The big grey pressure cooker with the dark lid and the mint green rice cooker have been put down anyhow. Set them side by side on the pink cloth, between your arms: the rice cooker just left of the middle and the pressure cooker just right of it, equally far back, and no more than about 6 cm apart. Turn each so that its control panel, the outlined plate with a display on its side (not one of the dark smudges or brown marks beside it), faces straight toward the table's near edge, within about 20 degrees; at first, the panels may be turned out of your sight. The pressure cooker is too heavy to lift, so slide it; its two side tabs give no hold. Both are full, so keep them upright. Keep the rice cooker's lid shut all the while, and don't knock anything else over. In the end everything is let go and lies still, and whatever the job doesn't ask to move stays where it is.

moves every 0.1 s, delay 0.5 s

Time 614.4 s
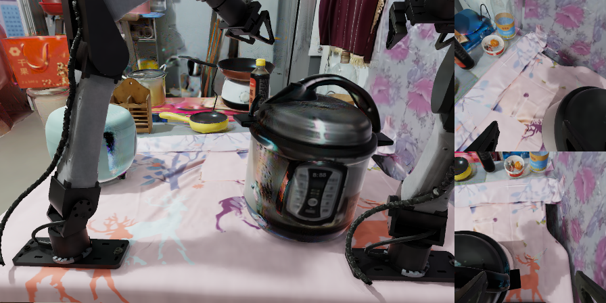C524 R589516417503575566600500495093 L518518455564564543560493420064

L467515515494488506500
L466515512493488506500
L464514510493488506500
L455514512492485506500
L449514512492483507500
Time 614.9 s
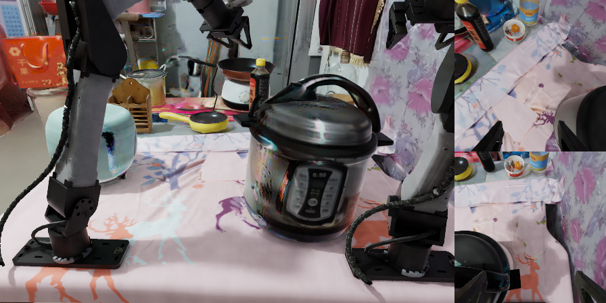C524 R589516417503575566600500495093 L503522463551571549573494432057

L449513509492483507500
L449511506493483507500
L464508503494488505500
L462507500494488505500
L459507498494487505500
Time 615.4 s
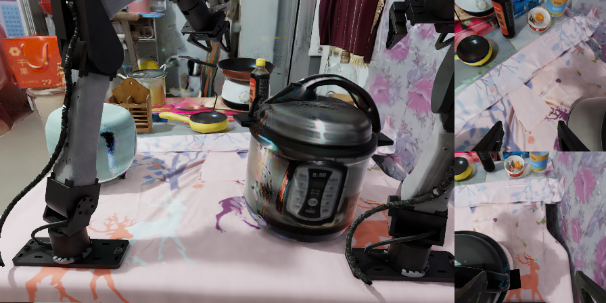C524 R589516417503575566600500495093 L491525469540576552583495444057

L451507499493484505500
L460505497495487504500
L460505494494487505500
L459505491494487505500
L450505491493485506500
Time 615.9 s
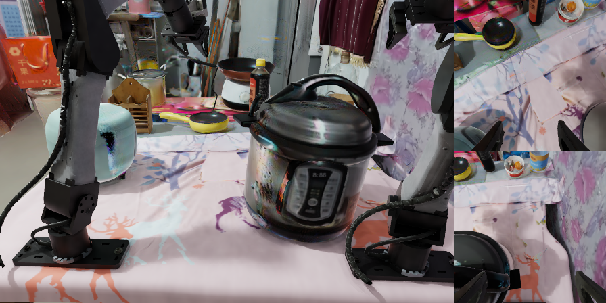C524 R589516417503575566600500495093 L475529473525581553592498460057

L460504492494488505500
L460504489493487505500
L460505486493487505500
L452504485492484505500
L446504483492482506500
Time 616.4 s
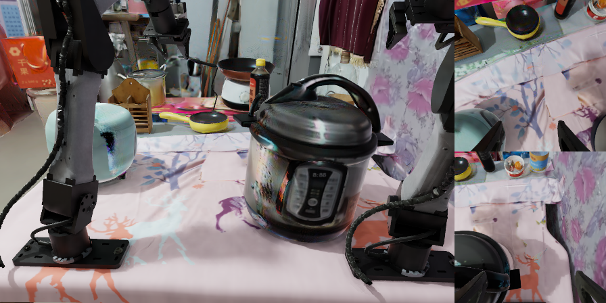C524 R589516417503575566600500495093 L460530475512584552597501476057

L446506480492482506500
L449507479492483506500
L450509476491483506500
L451511475491483506500
L452514474490483506500
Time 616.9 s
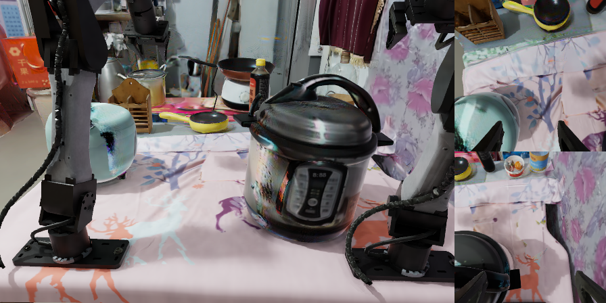C524 R589516417503575566600500495093 L445532474499588548600505492057

L453515471490483506500
L454514470491483506500
L455513469491483506500
L457513468491483506500
L458514468491483506500
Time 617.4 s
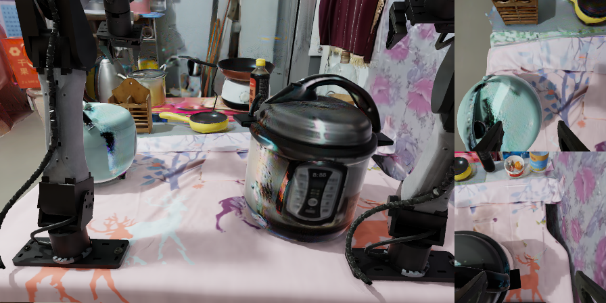C524 R589516417503575566600500495093 L428534470486590541599511510057

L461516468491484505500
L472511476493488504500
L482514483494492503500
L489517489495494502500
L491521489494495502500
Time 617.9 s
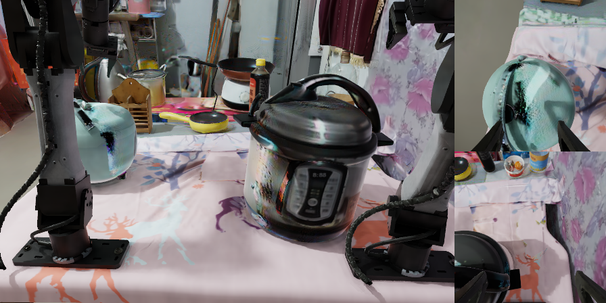C524 R589516417503575566600500495093 L410541460472592527593519530057

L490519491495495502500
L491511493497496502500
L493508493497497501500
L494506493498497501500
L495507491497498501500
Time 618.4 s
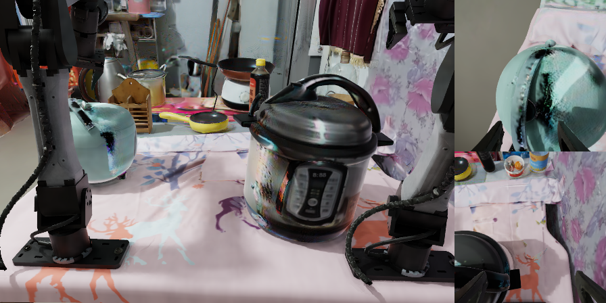C524 R589516417503575566600500495093 L403548455468593517590524537057

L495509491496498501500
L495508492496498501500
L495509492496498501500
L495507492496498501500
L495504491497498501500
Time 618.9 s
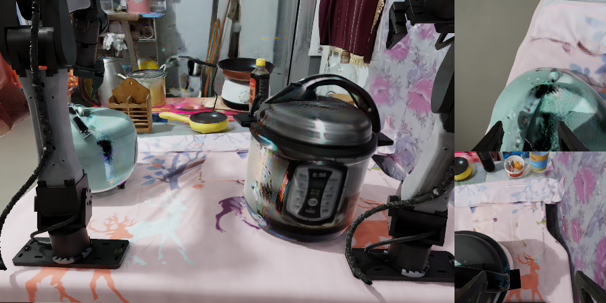C524 R589516417503575566600500495093 L402552455467593515589525538057

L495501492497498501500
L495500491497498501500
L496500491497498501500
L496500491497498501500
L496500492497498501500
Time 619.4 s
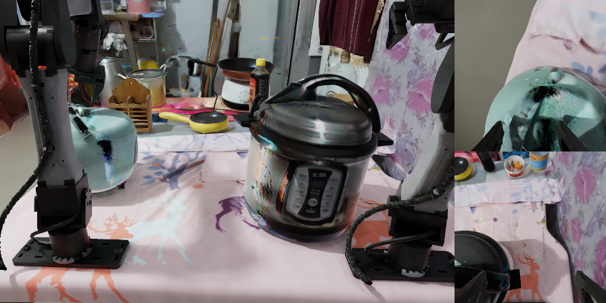C524 R589516417503575566600500495093 L402555455467593514589525538057

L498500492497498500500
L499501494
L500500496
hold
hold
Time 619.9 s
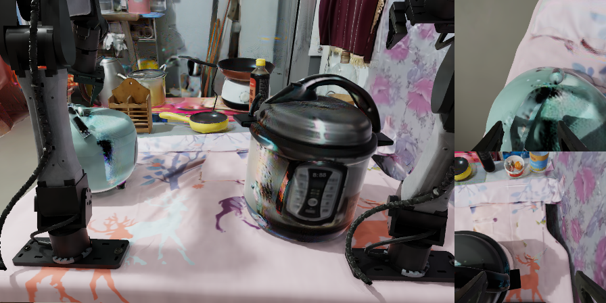C524 R589516417503575566600500495093 L401555454467593514589526539057

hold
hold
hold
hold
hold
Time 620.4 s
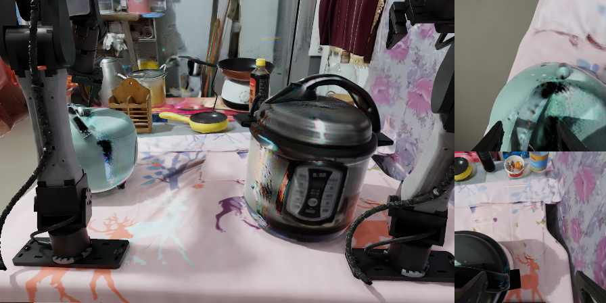C524 R589516417503575566600500495093 L401556452467594511588527539057

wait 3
L501495496500502500500
L502491491500503500500
L503490486500505500500
L504490482500506500500
L505497481499506500500
L505505482497506500500
L504510486496505499500
L504511490497505499500
L503510493498505499500
L503510494499505499500
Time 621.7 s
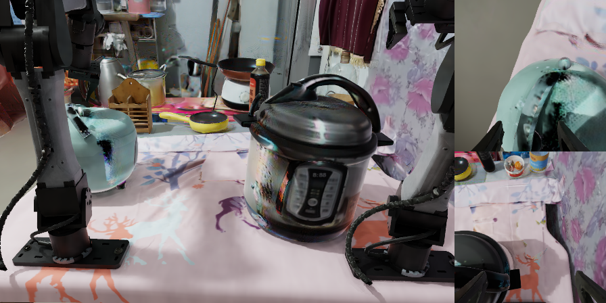C524 R589516417503575566600500495093 L401551448466593515589526538057

L503509495500504499500
L504509496500504499500
L504508499500503499500
L503506501500503499500
L503505502500503499500
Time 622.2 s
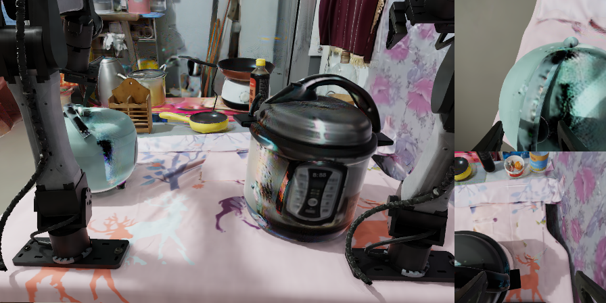C524 R589516417503575566600500495093 L402553443466593513590528534057

L503505502500503498500
L503505501499503498500
L503506501
L503505501
L502504501
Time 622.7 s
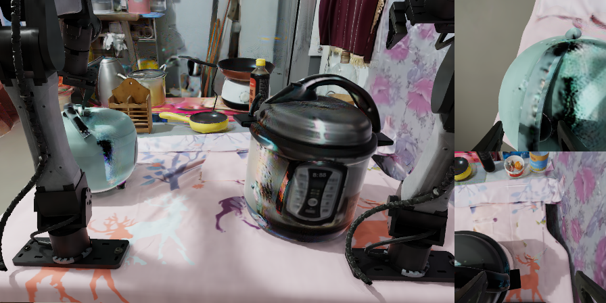C524 R589516417503575566600500495093 L402554442466593514590528533057

L501502501
hold
hold
hold
L500501498500499501483
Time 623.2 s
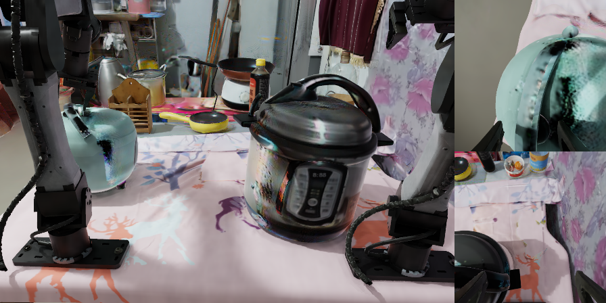C524 R589516417503575566600500495093 L402555442467593514591527531057

L499501496500499501483
L499501497500499501460
L499498498501499501460
L499497500501500500474
L503498501502500499479
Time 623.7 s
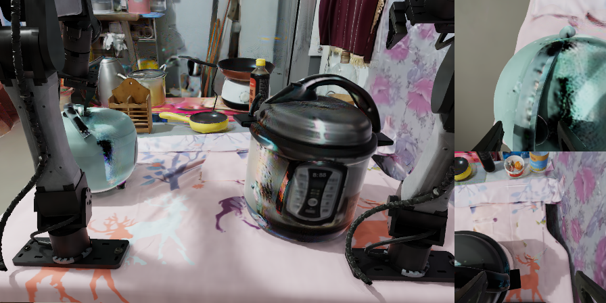C524 R589516417503575566600500495093 L403555442468594515592526530053

L503498501502500499479
L503498501502500499479
L503494501
L503490501
L503485501503500495490
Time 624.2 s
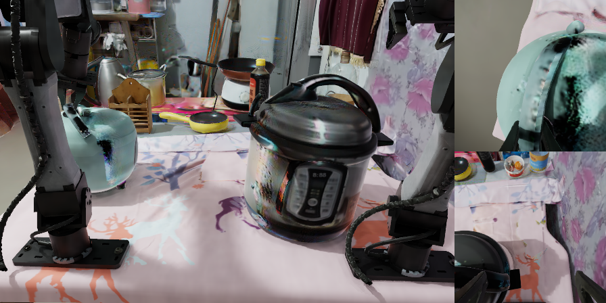C524 R589516417503575566600500495093 L402556441467593513591528530022

L503481501505500490490
L503477501505500490490
L504473502506500493490
L505474504506500496490
L503475505507500498490
L501475506508499499490
L502475505509499500490
L502475505509499500490
L502475505509499500490
L501475505509499500490
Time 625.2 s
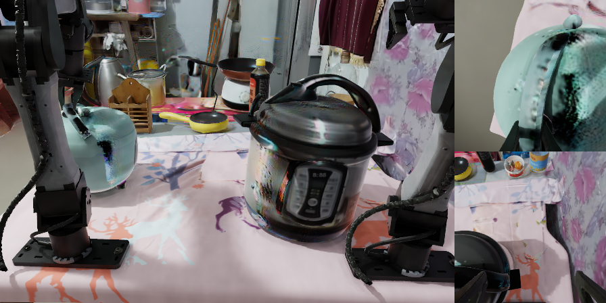C524 R589516417503575566600500495093 L402555440474596510593522529022

L499476507509500501490
L496478511510499503490
L493482514511499504490
L493488513510499504490
L494492510507499504490
L495494506505499503490
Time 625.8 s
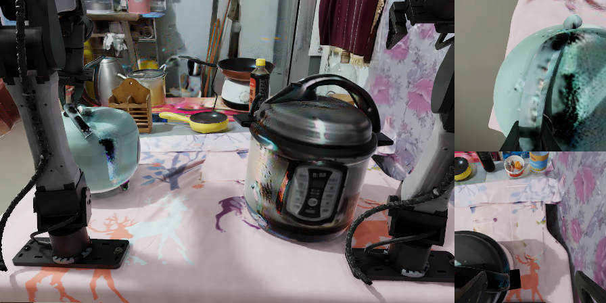C524 R589516417503575566600500495093 L404554438478597508594519529022

L497495503504499502490
L499496501503500501490
L500496501
L500497501
L500499502
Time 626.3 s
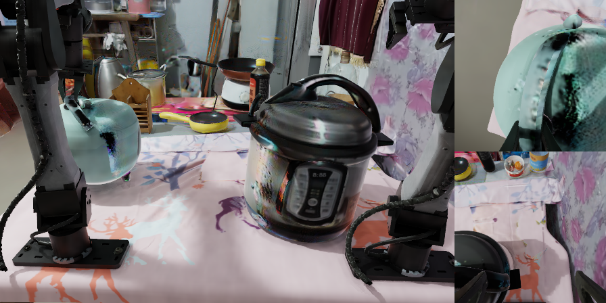C524 R589516417503575566600500495093 L403551441477596514594518530022

L500500503
L500501503
L500501503
L500501503
L500501503
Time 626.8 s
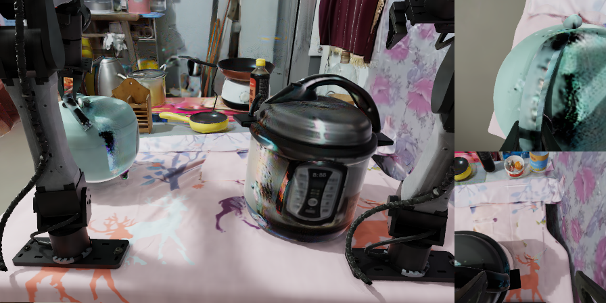C524 R589516417503575566600500495093 L403549440476596515593519531022

L500501502
L500501502
hold
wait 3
L502502500499502500490
L504501499500504500490
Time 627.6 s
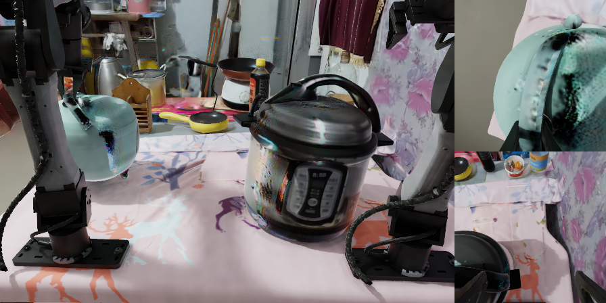C524 R589516417503575566600500495093 L403549441476596517593518531022

L510501498500509500490
L516501497500514500490
L523502495500520500490
L529502492499524500490
L533503491499527499490
L534504491498528499490
L534505492498528498490
L533505493498528499490
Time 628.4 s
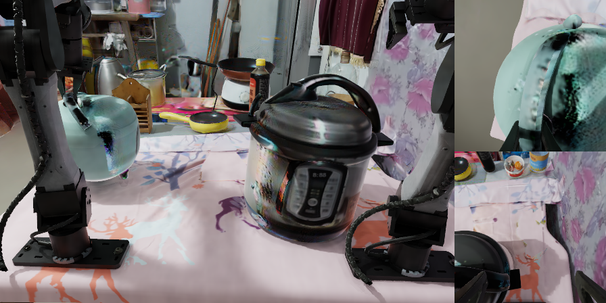C524 R589516417503575566600500495093 L404549441476595519595519523022

L533505493498527499490
L534505493498527499490
L535506493498528499490
L536506493498528498490
L537507492498528498490
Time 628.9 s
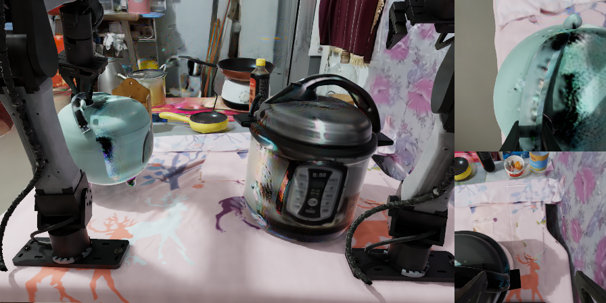C524 R589516417503575566600500495093 L415548438483595526598519491022

L538508492498528497490
L539508492497528497490
L539508492497528497490
L540508492497528497490
L540508490497527497490
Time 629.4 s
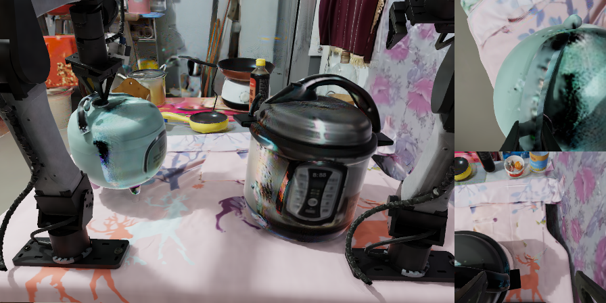C524 R589516417503575566600500495093 L426547435491595530589521460022

L541508489497527497490
L541508488496528497490
L542509488496528497490
L542509487496528497490
L542509487496528497490
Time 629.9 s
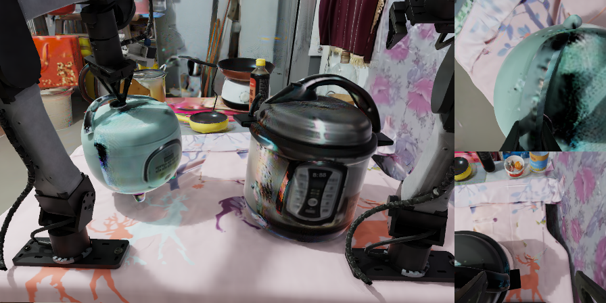C524 R589516417503575566600500495093 L437547432499595531573522436022

L543509487495528497490
L543509486495528497490
L544509486494528497490
L545511486494528497490
L545513487493527498490
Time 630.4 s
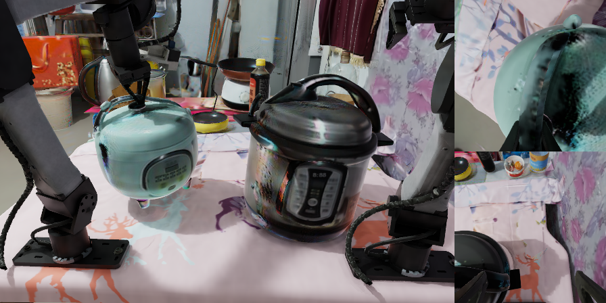C524 R589516417503575566600500495093 L449547428508595530548523416022

L537512491494521497490
L534512492494518497490
L531511492494517497490
L528512492494515498490
L525514491493514499490
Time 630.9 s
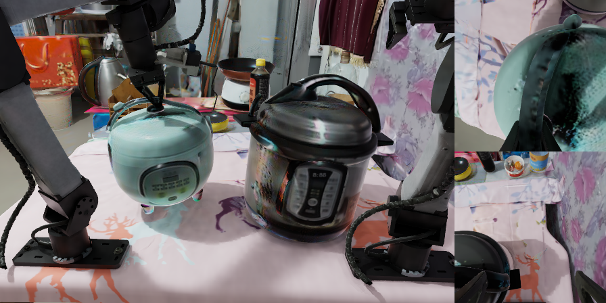C524 R589516417503575566600500495093 L462548422518595525516523404022

L523515490493512499490
L519514490493509498490
L516516491492507498490
L513519492492505499490
L512522492492505499490
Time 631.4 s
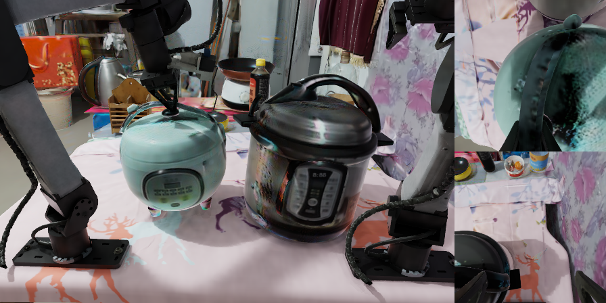C524 R589516417503575566600500495093 L470549421522595523499523403022

L511523492491504499490
L510523491492504499490
L510519491492504499490
L510515491492504498490
L510511491493504498490
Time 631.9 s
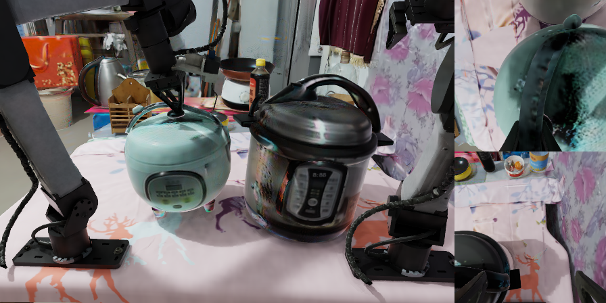C524 R589516417503575566600500495093 L472550421524595523496524403022

L510511490493504498490
L510511490492504498490
L509511490492504498490
L508511489492504499490
L507510490493503499490
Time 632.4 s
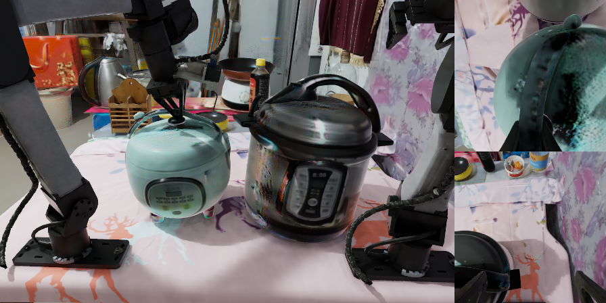C524 R589516417503575566600500495093 L472554421523595521495523403022

L506508492494502499490
L503506495495501500490
L503506495496501500490
L502505496496501500490
L501505496496500500490
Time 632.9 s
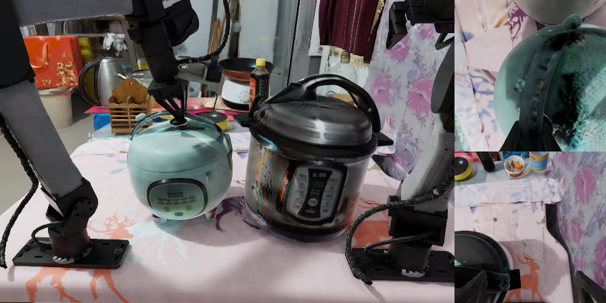C524 R589516417503575566600500495093 L473555420524595519493521403022

L501505496496500500490
L500504496497500501490
L498504496
L497503496
L496503496
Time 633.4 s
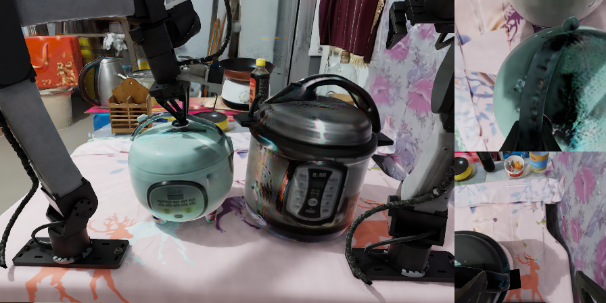C524 R589516417503575566600500495093 L474555420525595518492520402022

L496503496
L496503496
L496503496
L496503496498500502535
L496503497498500502535
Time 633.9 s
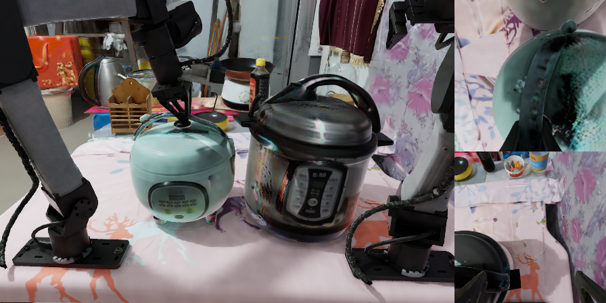C524 R589516417503575566600500495093 L475555420527595516492519402022

L494503497499500503529
L488506503502499507500
L486508505502498509500
L486508505502498509500
L488508505502498508500
L489489505502499506509
L491471505502500504509
L484458505503500500515
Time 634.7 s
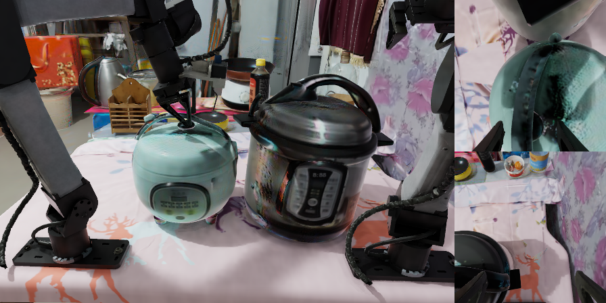C524 R589516417503575566600500495093 L478554417532594513492516402056

L474458505505500497510
L459469500505500496515
L455472495507502494510
L456470489511504492515
L460468486514505492510
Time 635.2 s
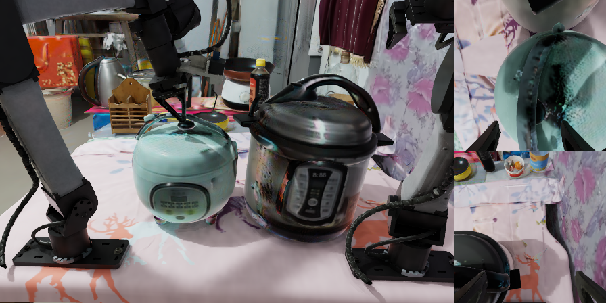C524 R589516417503575566600500495093 L475546419529594517492520402069

L464469481517506493506
L466470479519507495500
L481480484514507496500
L495489491508508498500
L506497497502508498500
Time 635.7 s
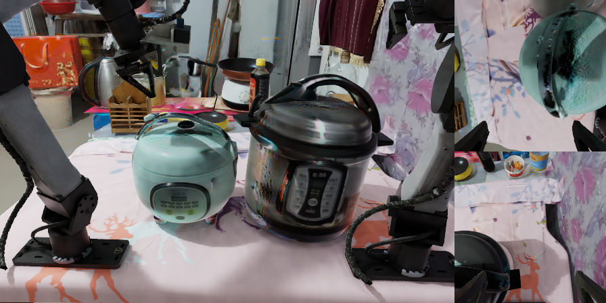C524 R589516417503575566600500495093 L456534420534589530500532405093

L507500503500506498500
L506500503500504498500
L505499503500503498500
L504499503
L503499503
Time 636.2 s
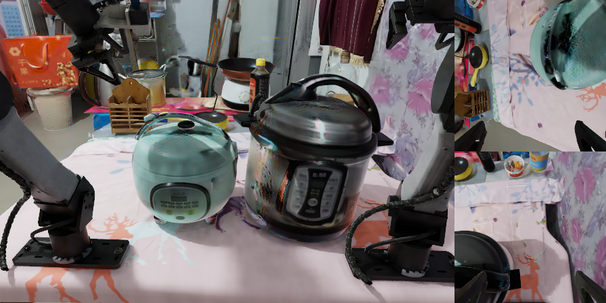C524 R589516417503575566600500495093 L446526414538581545500548413093

L501499502
L500498501
L500498501
L500498501
hold
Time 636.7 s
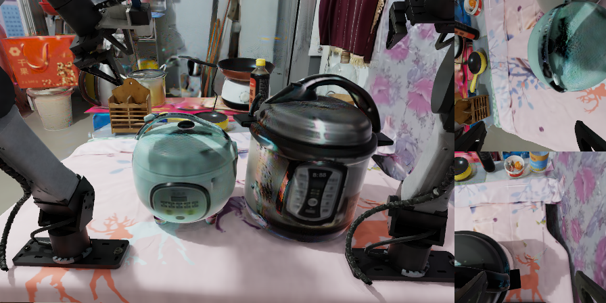C524 R589516417503575566600500495093 L447527414540581542497547412093

hold
hold
hold
hold
hold
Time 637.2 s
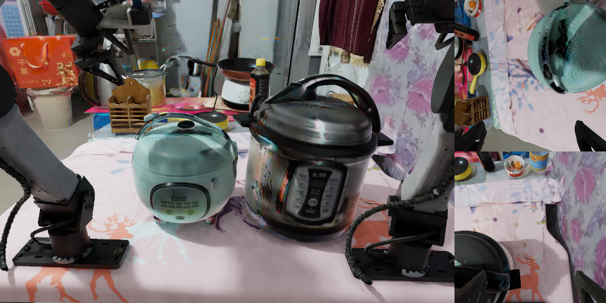C524 R589516417503575566600500495093 L448526415541581542497548412093

hold
hold
hold
hold
hold
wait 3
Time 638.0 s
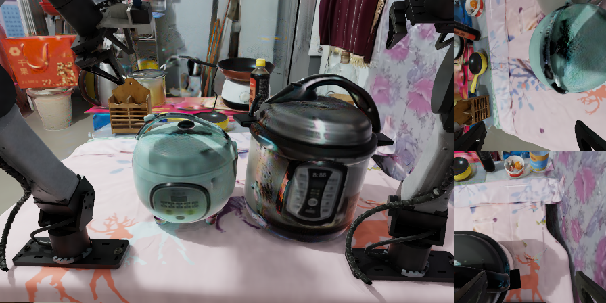C524 R589516417503575566600500495093 L448526415541581543497548412093

done
